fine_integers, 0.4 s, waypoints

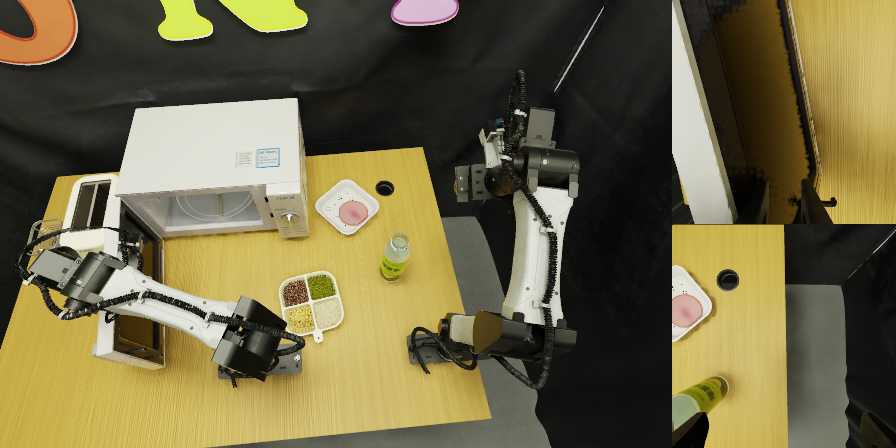R 271 -279 316, 48 -2 -88, -2 -100 1, 94. L 119 460 231, 26 30 -92, -4 -95 -32, 21. Camera -136 39 954, 47 -2 -88, -7 -100 -2
27055,-27860,31605,30310,-208,7721,9400,11893,45971,23111,-28017,1145,-3674,2058

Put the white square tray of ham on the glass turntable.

27054,-27857,31609,30311,-208,7723,9400,12342,46008,23263,-28101,1270,-4170,1974
